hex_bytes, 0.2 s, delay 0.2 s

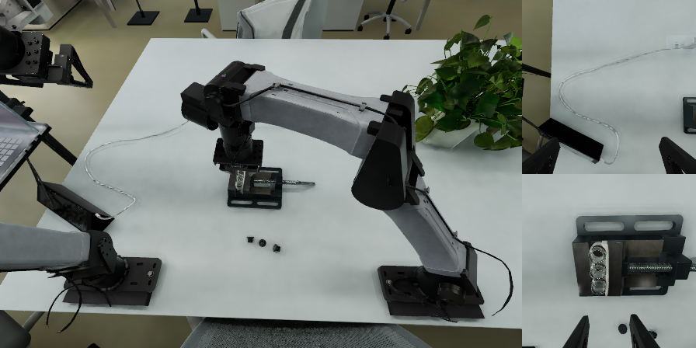R -53 453 313, -1 100 7, 100 2 -7, 38. L -378 244 377, 1 87 48, 100 1 -4, 95. Camera 563, -1 83 56, 100 1 0

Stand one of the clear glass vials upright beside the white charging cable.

8147BF82B80080080099E800800800800800800000
